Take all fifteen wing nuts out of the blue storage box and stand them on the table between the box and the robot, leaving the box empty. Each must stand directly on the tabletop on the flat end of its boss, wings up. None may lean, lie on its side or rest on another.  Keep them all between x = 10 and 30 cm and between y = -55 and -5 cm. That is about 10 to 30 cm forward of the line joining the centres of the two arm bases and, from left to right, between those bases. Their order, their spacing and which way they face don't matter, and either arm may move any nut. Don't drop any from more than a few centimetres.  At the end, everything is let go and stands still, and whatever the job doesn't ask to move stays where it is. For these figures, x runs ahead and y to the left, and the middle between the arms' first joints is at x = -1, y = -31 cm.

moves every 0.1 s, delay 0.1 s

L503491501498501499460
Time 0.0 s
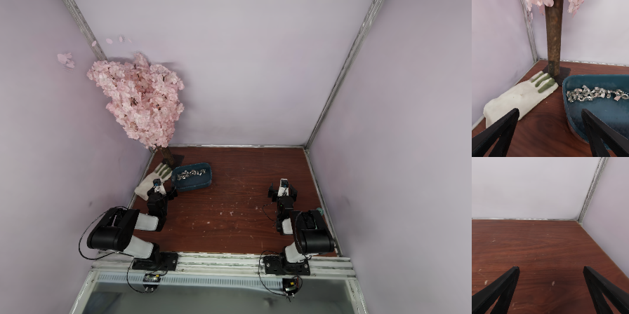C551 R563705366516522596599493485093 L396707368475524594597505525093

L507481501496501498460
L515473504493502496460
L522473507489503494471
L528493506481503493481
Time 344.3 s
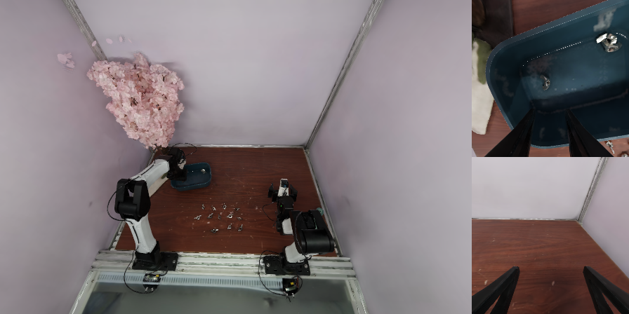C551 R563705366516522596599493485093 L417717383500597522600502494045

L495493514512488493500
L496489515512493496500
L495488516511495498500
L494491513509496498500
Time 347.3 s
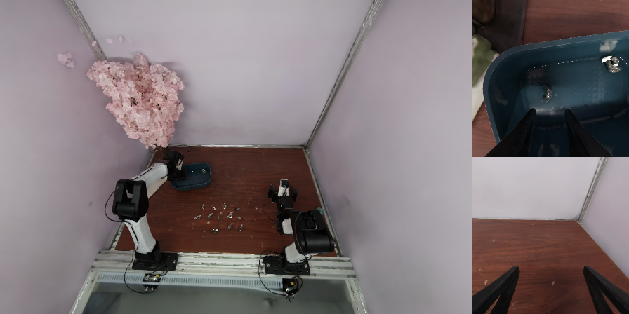C551 R563705366516522596599493485093 L415719387503595532600495504045

L500498501
hold
hold
L499503502500499500476
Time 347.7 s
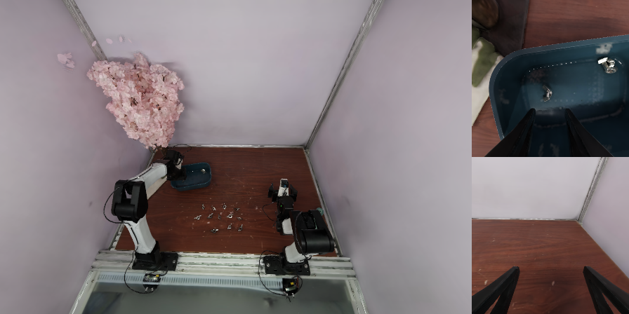C551 R563705366516522596599493485093 L415718387503595532600495504045

L498505503500498500476
L498506504499498499487
L498508505
L498510505498498499500
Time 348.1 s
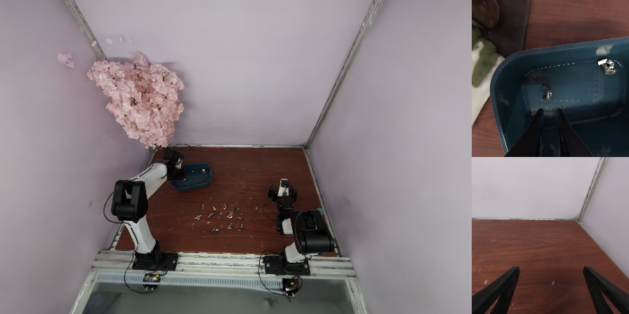C551 R563705366516522596599493485093 L415718388503594533600495505022

L498512506498498499500
L499513507498498499500
L499514508498498499500
L499514509498498499500
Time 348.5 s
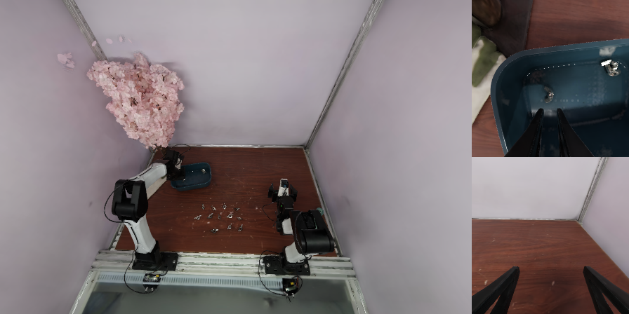C551 R563705366516522596599493485093 L414720388503595532600495507022

L499514510499498499500
L499515509
L500516508
L500517507
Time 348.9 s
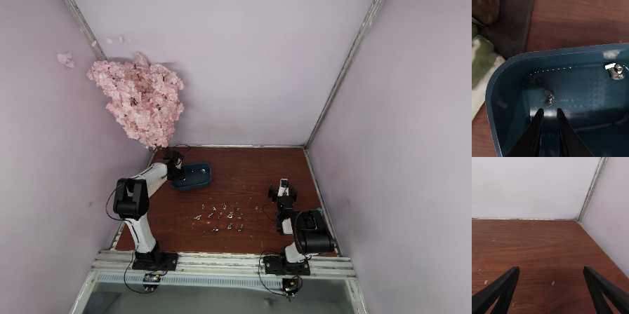C551 R563705366516522596599493485093 L414721389503595532599494508022

L500519506
L500519505
L500520503497499499500
L500520502497499499500
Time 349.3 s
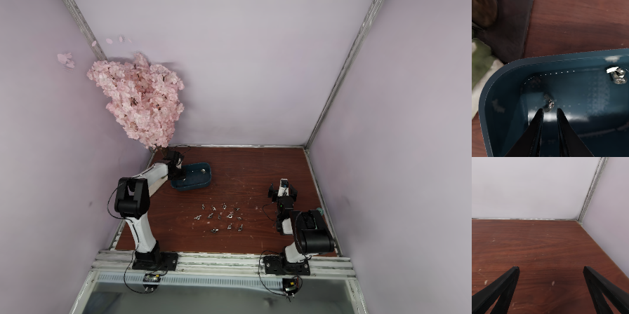C551 R563705366516522596599493485093 L414723391503594533599494508022

L500520502497499499500
L500518501
L500516500
L500515499497500500500
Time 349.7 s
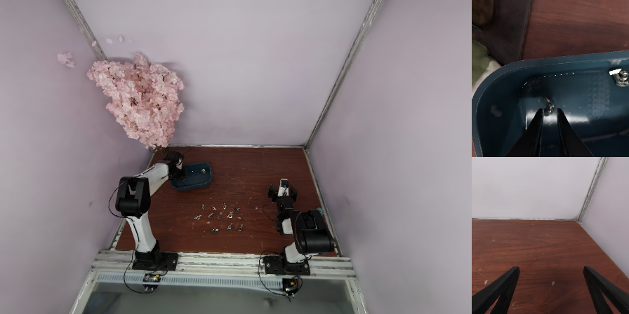C551 R563705366516522596599493485093 L414724392504594534599493509022

L500515498497500500500
L500515498496500500500
L500515498496500500500
L500515498496500500500
L500515498496500500500
L499515498496500500500
L499515498496500500500
L500512498497500500500
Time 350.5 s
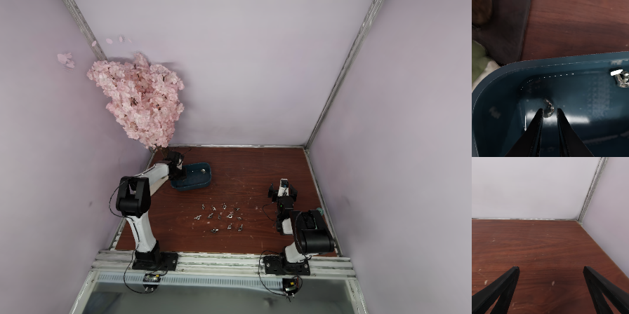C551 R563705366516522596599493485093 L414726391504595532599493509022

L500508499
L500507499
L500507499
L500507499
L500507499
L500507499
L500507499
L500506500
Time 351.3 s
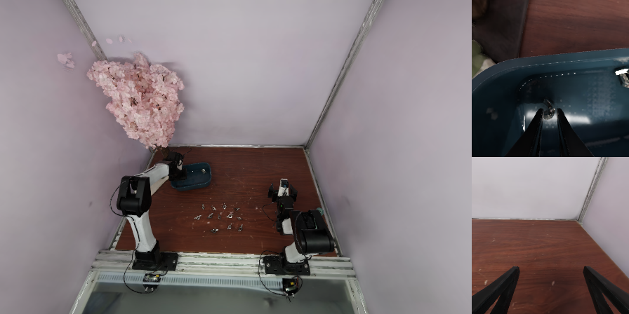C551 R563705366516522596599493485093 L414727391503595531599493509021

L500503500
hold
hold
hold
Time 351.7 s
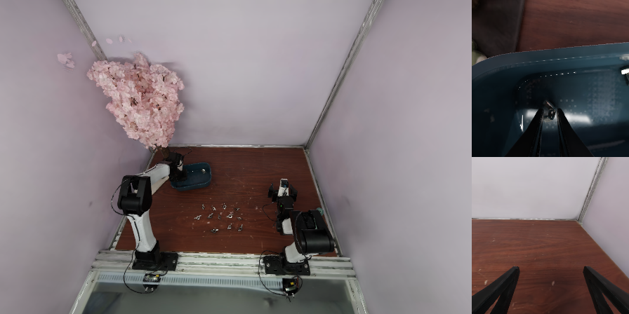C551 R563705366516522596599493485093 L414729391504595530599493509021

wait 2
L500499501500500500479
L500499501500500500479
L500499501500500500493
L500499501500500500494
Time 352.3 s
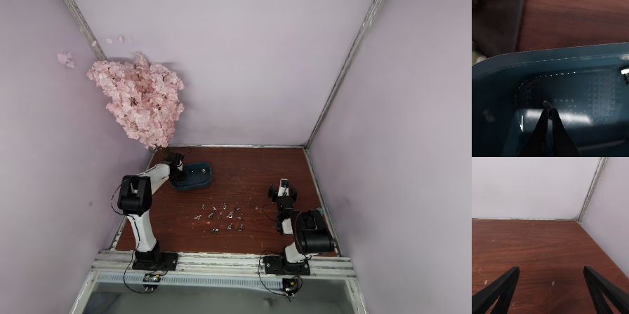C551 R563705366516522596599493485093 L414728391504595531599493509007

L500499501500500500494
hold
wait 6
L500494499
L500488499
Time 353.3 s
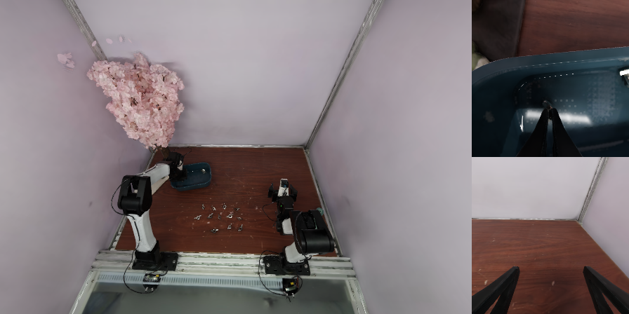C551 R563705366516522596599493485093 L414728391504595531599493509007

L500481499
L500475499
L500469496501501501494
L501463494502502502494
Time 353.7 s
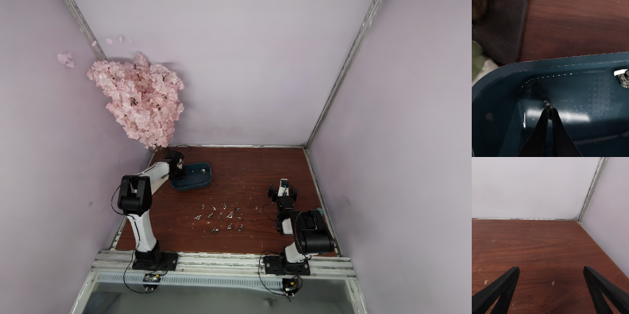C551 R563705366516522596599493485093 L414725392503596529599494509007

L503458488502506505494
L505454483503509509494
L508455478504514513494
L509459474504516516494
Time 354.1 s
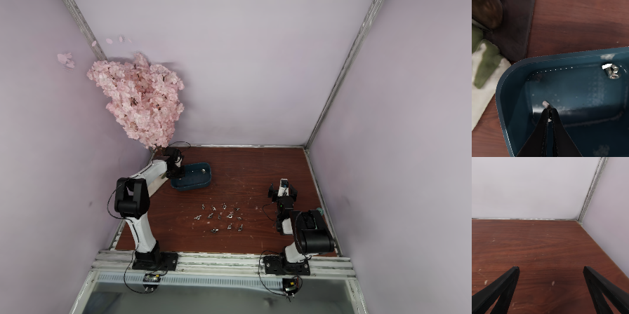C551 R563705366516522596599493485093 L414715388501595530600498505007

L510465469504518517494
L507471465502518519494
L505475464502519520494
L505474466503519521494
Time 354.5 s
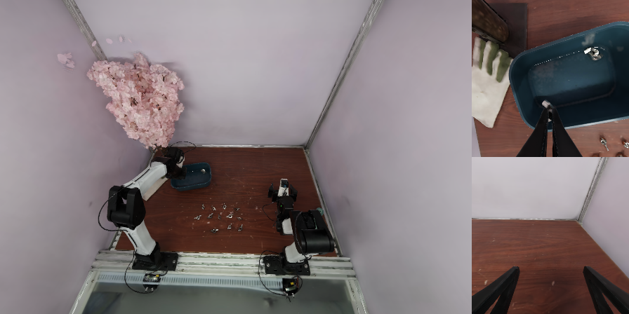C551 R563705366516522596599493485093 L418705380493594534598512487007

L505476465504520521494
L504477465505520522494
L504480465506520522494
L503483465507519522494
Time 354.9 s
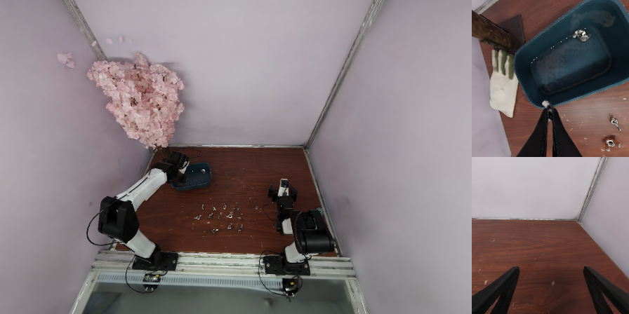C551 R563705366516522596599493485093 L422699370485590541590530468007

L504486467508519522494
L504489469509519522494
L504492472511518521494
L504494473512518521494
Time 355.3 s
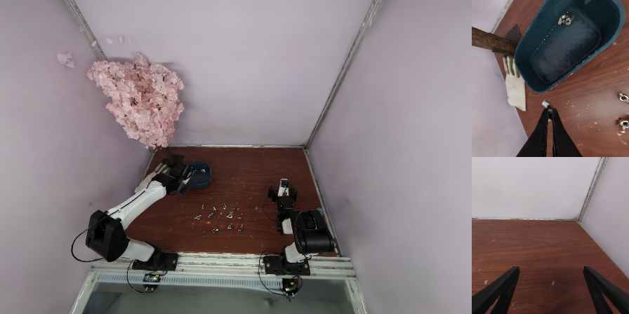C551 R563705366516522596599493485093 L425698358478584549574547452007

L505497474513518520494
L505499475514517520494
L505502476515516519494
L505504476516515518494
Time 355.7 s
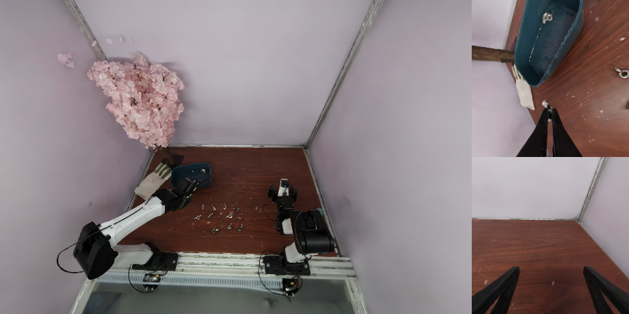C551 R563705366516522596599493485093 L428701347475576560553563443007

L505506478516514517494
L505506479517513516494
L505508480517512514494
L505509480518512513494
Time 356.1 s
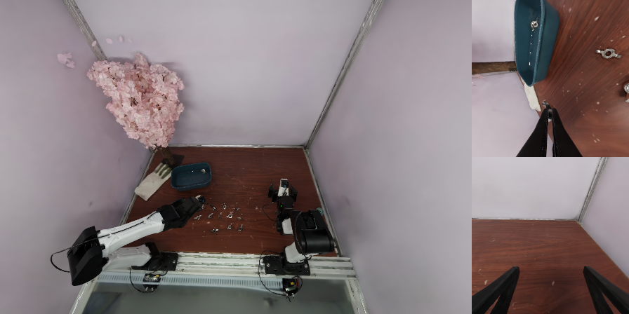C551 R563705366516522596599493485093 L431707338475565572530576442007

L503513484516509510494
L501517489515506507494
L500520496513501502494
L499524499511500500494
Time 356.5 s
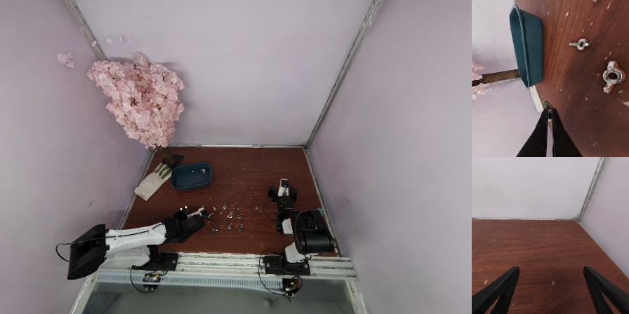C551 R563705366516522596599493485093 L432715332477556580514583446007

L500522502509499497494
L502518503509499496494
L503509504508499495494
L503507504508499496494
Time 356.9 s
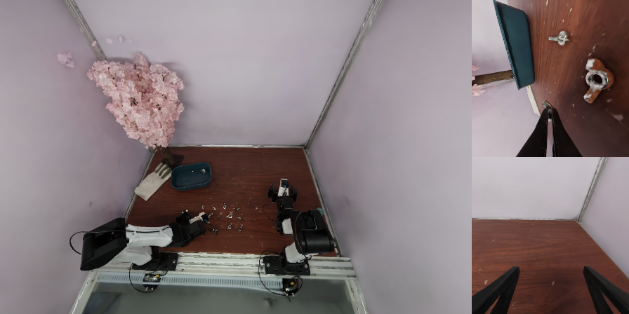C551 R563705366516522596599493485093 L432724332476554581513584447007

L501506502507499496494
L499508501506499498494
L498507500506499498494
L498505501506499498494
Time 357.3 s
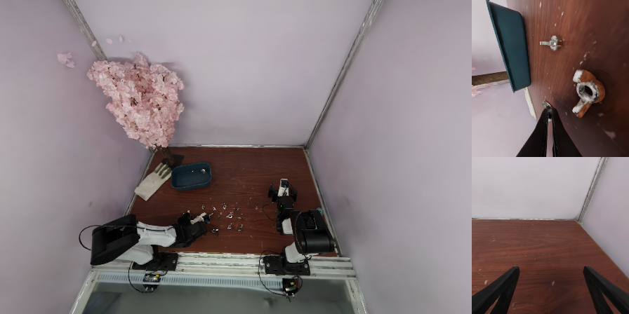C551 R563705366516522596599493485093 L432727332477554581515584448007

L498504500506499498494
L497501500506499498494
L497501500506499499494
L496501500505500499494
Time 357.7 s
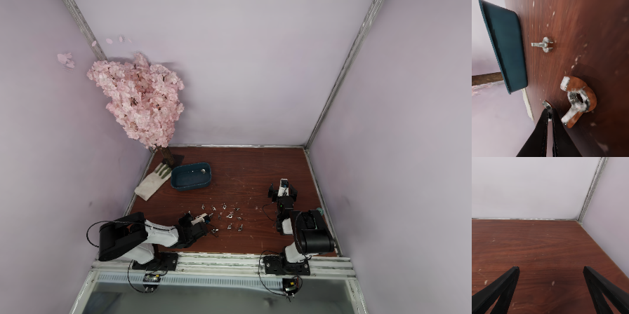C551 R563705366516522596599493485093 L433730333477553582516585450007

L496501499505500500494
L496501498503500500494
L495501497
L495501496
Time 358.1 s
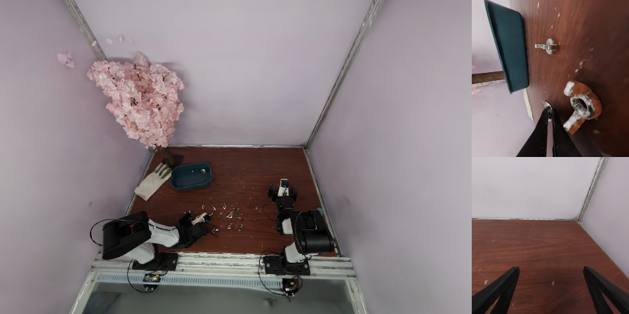C551 R563705366516522596599493485093 L433730333477551583517586452007

L495501496
L495501496
L495501496
L495501496
L495501496
L496501496
L496501497
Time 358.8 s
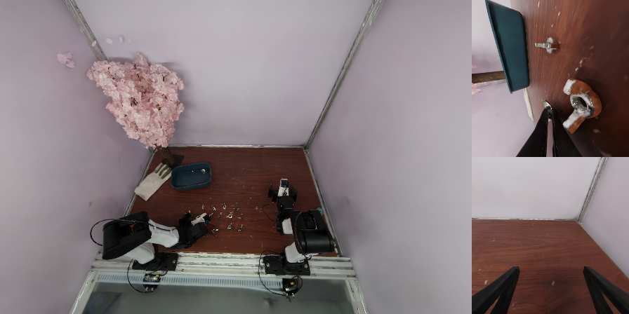C551 R563705366516522596599493485093 L432730333477550584517587453007

L497501498
L498501498
L499501499
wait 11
L499501499499500500514
L499501499499500500508
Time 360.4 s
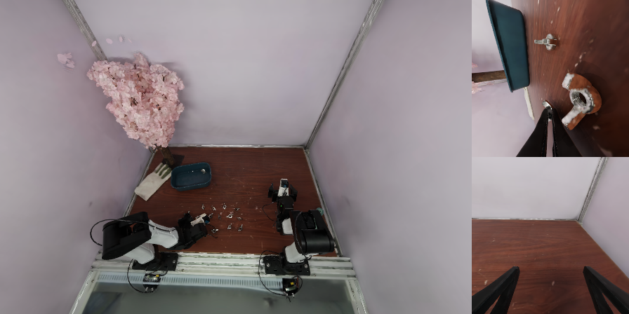C551 R563705366516522596599493485093 L432730333477549584517587453008

L499500499500500500505
hold
hold
hold
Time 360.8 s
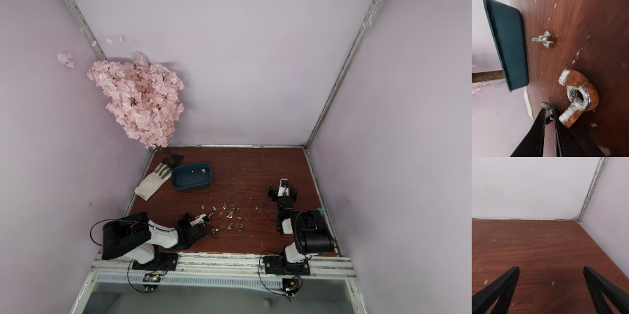C551 R563705366516522596599493485093 L432730332477550584516587453015

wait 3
L503495495
L504491489
L506483485
L506474484
